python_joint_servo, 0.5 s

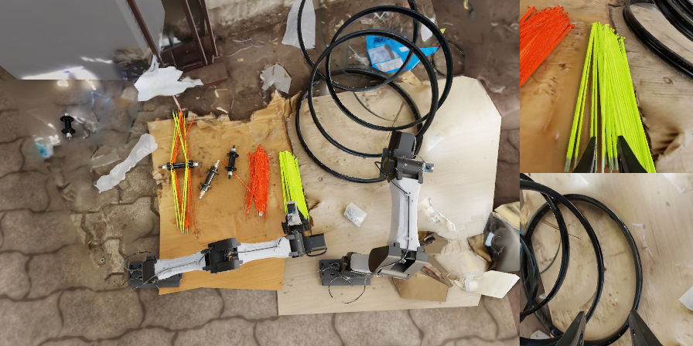R joints -12 89 88 -63 18 84, 346 -485 240, 36 -39 -85, -90 9 -42, 41. L joints -81 157 133 -50 -58 -85, 227 -171 30, 87 -2 -50, 10 -97 21, 21. Camera 7 -10 1170, 31 -2 -95, -1 -100 2
right.servo_j([-0.206, 1.548, 1.539, -1.094, 0.317, 1.460])
right.gripper.move(0.041)
left.servo_j([-1.421, 2.736, 2.325, -0.869, -1.017, -1.483])
left.gripper.move(0.021)

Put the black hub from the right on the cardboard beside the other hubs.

right.gripper.move(0.042)
left.servo_j([-1.396, 2.568, 2.219, -0.960, -0.976, -1.501])
left.gripper.move(0.032)
